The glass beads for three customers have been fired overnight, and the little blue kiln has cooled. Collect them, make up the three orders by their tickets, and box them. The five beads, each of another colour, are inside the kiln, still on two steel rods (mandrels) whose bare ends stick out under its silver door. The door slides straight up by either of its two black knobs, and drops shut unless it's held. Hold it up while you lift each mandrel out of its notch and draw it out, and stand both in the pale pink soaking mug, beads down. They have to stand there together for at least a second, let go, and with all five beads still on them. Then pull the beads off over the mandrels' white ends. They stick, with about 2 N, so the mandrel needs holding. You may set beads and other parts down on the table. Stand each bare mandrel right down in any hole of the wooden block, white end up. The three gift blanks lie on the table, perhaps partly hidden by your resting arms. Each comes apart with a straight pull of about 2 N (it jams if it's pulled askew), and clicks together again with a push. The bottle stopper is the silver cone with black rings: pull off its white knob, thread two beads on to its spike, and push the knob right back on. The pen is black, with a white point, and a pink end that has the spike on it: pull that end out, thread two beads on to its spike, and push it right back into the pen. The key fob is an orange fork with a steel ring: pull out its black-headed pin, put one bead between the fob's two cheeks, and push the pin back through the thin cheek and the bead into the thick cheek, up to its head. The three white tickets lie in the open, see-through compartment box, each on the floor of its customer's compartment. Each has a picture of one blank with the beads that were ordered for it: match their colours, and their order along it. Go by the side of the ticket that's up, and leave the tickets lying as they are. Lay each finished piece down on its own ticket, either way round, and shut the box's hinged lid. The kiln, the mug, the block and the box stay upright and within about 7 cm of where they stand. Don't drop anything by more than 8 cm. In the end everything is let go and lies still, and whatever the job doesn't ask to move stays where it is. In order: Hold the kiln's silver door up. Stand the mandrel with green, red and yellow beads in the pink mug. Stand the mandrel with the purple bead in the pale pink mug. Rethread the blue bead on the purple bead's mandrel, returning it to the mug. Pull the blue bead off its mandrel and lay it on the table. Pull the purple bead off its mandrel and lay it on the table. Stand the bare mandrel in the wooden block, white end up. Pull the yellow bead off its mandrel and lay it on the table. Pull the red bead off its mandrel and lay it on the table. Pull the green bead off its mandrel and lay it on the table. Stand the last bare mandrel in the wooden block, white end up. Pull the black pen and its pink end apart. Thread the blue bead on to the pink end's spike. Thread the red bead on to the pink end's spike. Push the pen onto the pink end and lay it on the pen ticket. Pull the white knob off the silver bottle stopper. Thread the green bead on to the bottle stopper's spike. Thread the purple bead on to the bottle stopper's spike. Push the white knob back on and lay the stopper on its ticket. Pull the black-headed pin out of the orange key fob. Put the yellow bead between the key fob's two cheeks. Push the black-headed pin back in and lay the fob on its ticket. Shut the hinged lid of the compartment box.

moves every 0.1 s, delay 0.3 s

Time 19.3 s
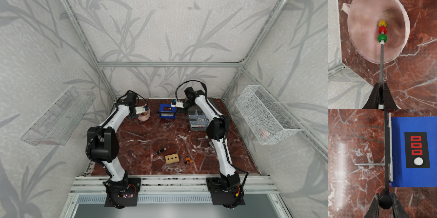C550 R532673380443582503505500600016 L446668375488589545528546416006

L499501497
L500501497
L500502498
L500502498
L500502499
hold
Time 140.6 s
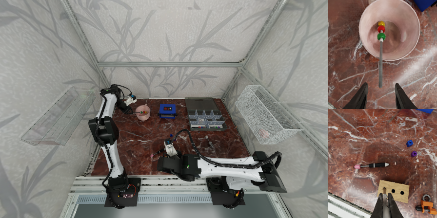C550 R512665297475577558593501537006 L440667379532593520572490431039

R500500500500500500512 L503512503499500501500
R500500500500500500526 L504518505
R500500500500500500516 L506525506
R500500500500500500526 L505524504
R500500500500500500518 L503520502
R500500500500500500510 L501515502
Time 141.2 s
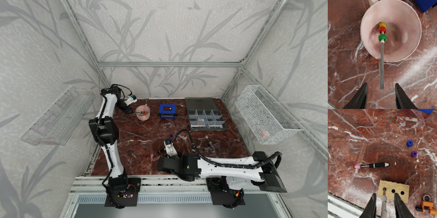C550 R512665297475577558593501537036 L441669380531593521571492430039

L500515500
L500515499
L501515499497499500500
R504491491 L501513499
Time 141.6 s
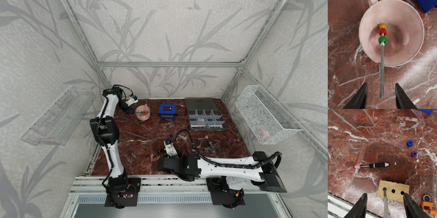C550 R512665297475577558593501537049 L441670380531593522572493430039

R508481482 L501510500
R512469475 L501507500
R512455472 L500506500
R516443485501501506500 L500506499499500500461
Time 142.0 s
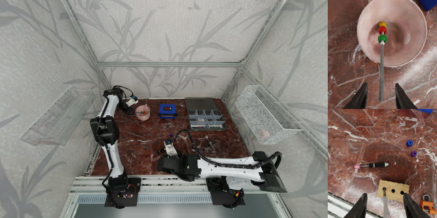C550 R513666296477578558593500538049 L441672380530593521572492431039

R522440498501500508500 L500505500499500500461
R528441524500495514500 L500504499499500500483
R528442544499490519500 L500503500499500500495
R525448558498485524494 L499496498499500500495
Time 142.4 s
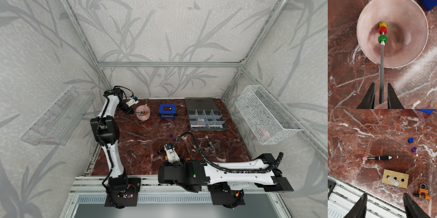C550 R514653288471577557591504541049 L441673380530593521572492431005

R515457558499479526494 L498489497499500500495
R502466555499472527500 L495478492500500499495
R492468554500468529500 L493468488
R487467554501466533500 L492454481503501497495
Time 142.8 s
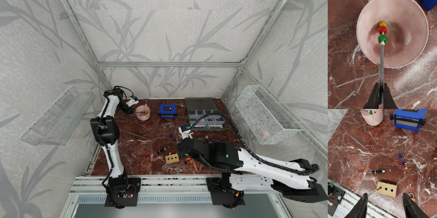C550 R529636309456570556589525538044 L441673380530593520572492431005

R484465553502464536500 L489442477506501496495
R484460551502465540500 L488436476509501494495
R485450550504466542500 L491430477511501493495
R485445535507470538500 L495433483513502492495
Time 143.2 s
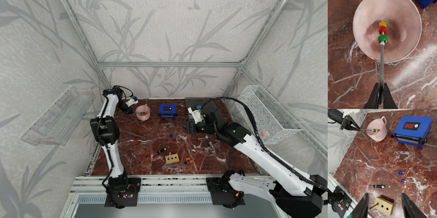C550 R535635336431559542572552546044 L439668375531594516573488432006

R487447520509474532500 L500440487513503491495
R488455501510480522500 L504448488513503489495
R489462492508485515500 L506451488514503488495
R492469490507489510500 L528457482520506482495
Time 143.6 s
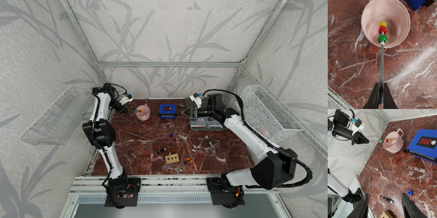C550 R536631353412537529547570553044 L435656372535591522573489432006

R494474492506492507500 L549464474525508476495
R495479494505494506500 L570469471531511470495
R495480495504495505500 L577466480538512467495
R497484496504496504500 L582464488542512465495
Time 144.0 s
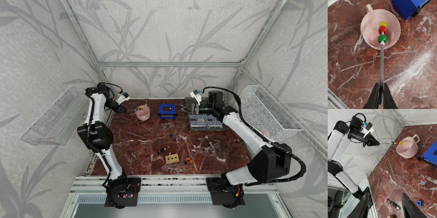C550 R533626352406527522535572560044 L442653362549583527569481431006

R498489497503497503500 L583463490543513463495
R499495498 L581460489544512462495
R500499498 L579455488545512462495
L579451485546512461495
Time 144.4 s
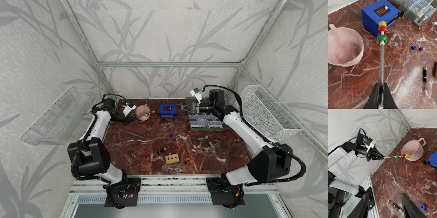C550 R532621351404523519530571564044 L466657350573556540559479422006

L585451476547513459495
L579451471545513462495
L574450467543513464495
L560451468538511469495
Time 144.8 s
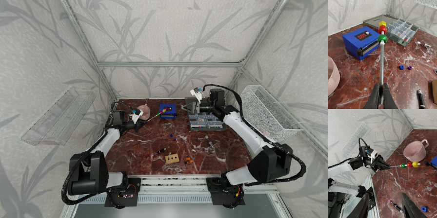C550 R532621351404522518529571565044 L480658350583533545553482417006

L545453470533509474495
L531451474530506478495
L517449482527503483495
L505451492523501488495
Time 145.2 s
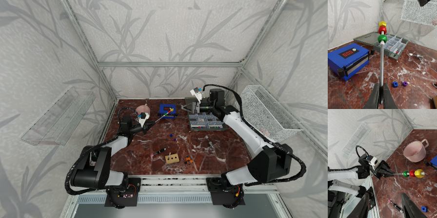C550 R532621351404522518529571565044 L494658346590512542543486411006

L498455500520499492495
L497466501516498495495
L497473502513498496495
L497477502511498497495
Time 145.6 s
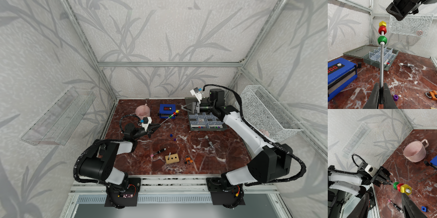C550 R532621351404522518529571565044 L499652340592496538538492408006

L497480502509498498495
L498484502507499499495
L498487502506499499495
L498489502505499499495
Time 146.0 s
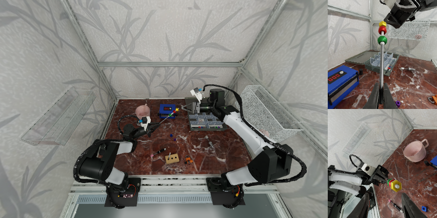C550 R532621350404522518529571564044 L499649340592492538538496408006

L499492501503499500495
L499496501
hold
L500503501
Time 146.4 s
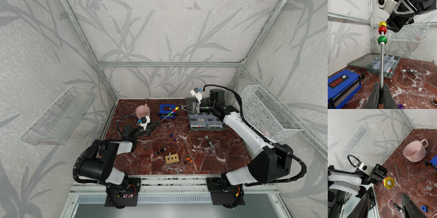C550 R532621351404522519529571564044 L499645341592488538539501408006

L500506501
L500506501
L500504501
L500503500
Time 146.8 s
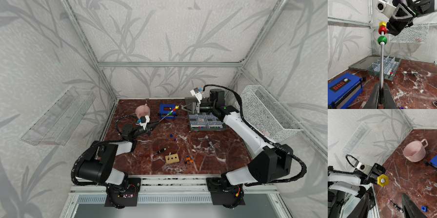C550 R532621351404522519529571564044 L499644341592488539539501408006

hold
hold
hold
hold
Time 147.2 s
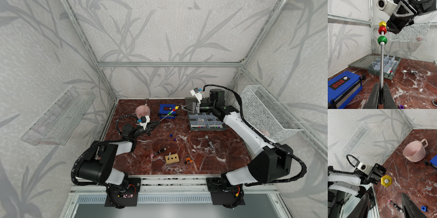C550 R532621351404522519529571564044 L499645341592489539539500408006

R493502502
R488504503499500501500
R485506504
R484506505
R486506507
R488507508
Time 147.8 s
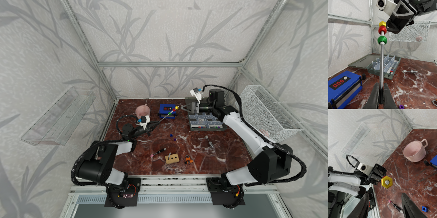C550 R531622350404522519529572564044 L499645341592489539539500408006

R488509509
R488510509499500501500
R488510508
R490509507
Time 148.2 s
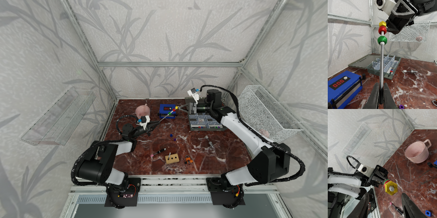C550 R527622350404521519529571564044 L499645341592489539539500408006

R493508507
R495506506
R496507506
R496507506
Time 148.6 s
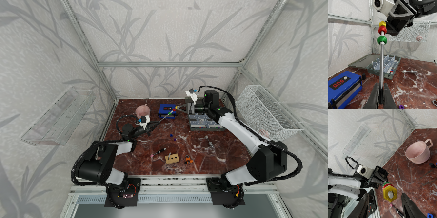C550 R525622351404521519528572563044 L499645341592489539539500408006

R496508506
R496507505
R497503502
hold
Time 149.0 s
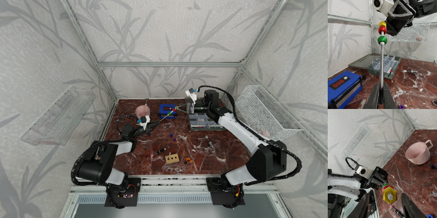C550 R525623352404521519528572563044 L499645341592489539539500408006

hold
hold
hold
hold
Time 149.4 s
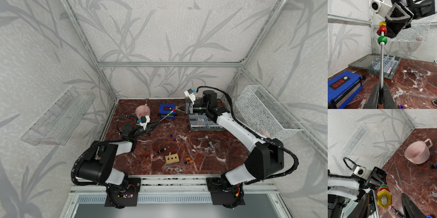C550 R524624353404521519528572563044 L499645341592489539539500408006

R501499500
R502498500
R502498500
R502497500
R502497499500500500460
R502497499500500500460
R502498500500500500477
R502497500500500500483
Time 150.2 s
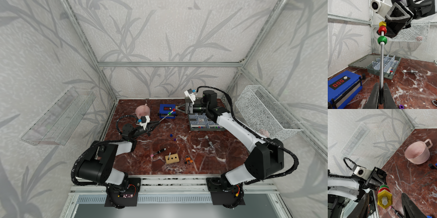C550 R524624353404521519528572563021 L499645341592489539539500408006

R502497499500500500482
R501498499500500500482
R501497499
R501497499
R507492501
R513488504
R519483507
R524480510
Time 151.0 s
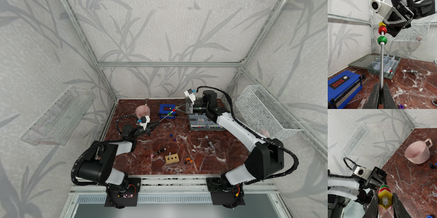C550 R524624352404522518528573562018 L499645341592489539539501408006

R529479514 L499502502
R534476518503502501490 L498504503
R531478519504504502490 L496506503
R528479518505505502490 L495509502497499501495
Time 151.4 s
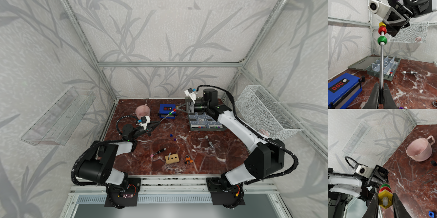C550 R526622351404523513526575561018 L500643340592487537538503408006

R527482518506506502490 L494512502496499501495
R526482519506507502490 L493512502495499502495
R525482520506507502490 L493514503495499502495
R525483520506508502490 L493515503494499502495
